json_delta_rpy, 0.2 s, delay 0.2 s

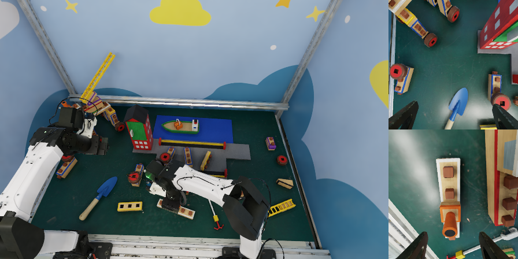R 174 -24 76, -1 -2 -100, 95 -30 0, 62. L 328 299 216, 48 0 -88, 0 -100 0, 92. Camera -115 -76 901, 62 -1 -78, 3 -100 3

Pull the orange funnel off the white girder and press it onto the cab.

{"right": {"position": {"x": -1.7, "y": 0.0, "z": -8.1}, "rotation": {"roll": -0.2, "pitch": 0.1, "yaw": 0.1}, "grip": 0.66}}
